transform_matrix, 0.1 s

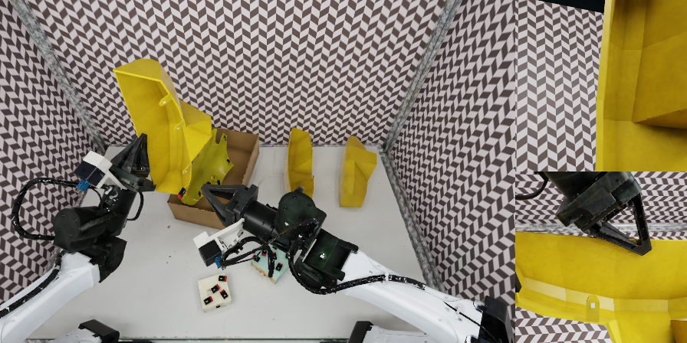R 217 36 411, 50 86 9, -6 -7 100, 13. L 298 168 470, 67 -39 64, -43 -90 -9, 3. Camera -117 -60 870, 64 1 -77, 0 -100 0
right matrix: -0.866 -0.058 0.497 0.217 0.500 -0.072 0.863 0.036 -0.014 0.996 0.092 0.411; gripper: 0.013
left matrix: -0.609 -0.432 0.666 0.298 0.214 -0.897 -0.386 0.168 0.764 -0.092 0.639 0.470; gripper: 0.003

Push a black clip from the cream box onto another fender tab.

right matrix: -0.871 -0.049 0.489 0.214 0.492 -0.064 0.868 0.060 -0.011 0.997 0.080 0.408; gripper: 0.000
left matrix: -0.609 -0.431 0.666 0.298 0.214 -0.897 -0.386 0.168 0.764 -0.093 0.638 0.470; gripper: 0.000
